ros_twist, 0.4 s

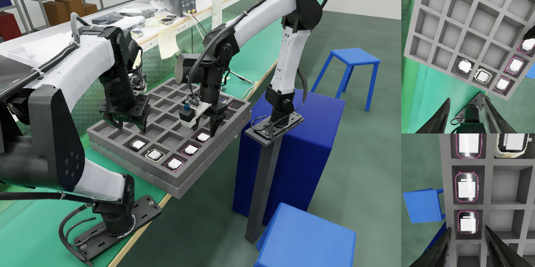R 66 -14 95, -7 25 -97, 97 26 -1, 54. L 125 179 168, 17 -17 -97, -78 -62 -3, 55. Camera -402 403 581, 59 -51 -62, -65 -76 0

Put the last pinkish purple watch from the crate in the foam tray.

right_twist: {linear: {x: 0.003, y: -0.015, z: 0.128}, angular: {x: -0.01, y: 0.00, z: 0.00}}
right_gripper: {position: 0.055}
left_twist: {linear: {x: 0.000, y: 0.000, z: 0.000}, angular: {x: 0.00, y: 0.00, z: 0.00}}
left_gripper: {position: 0.055}
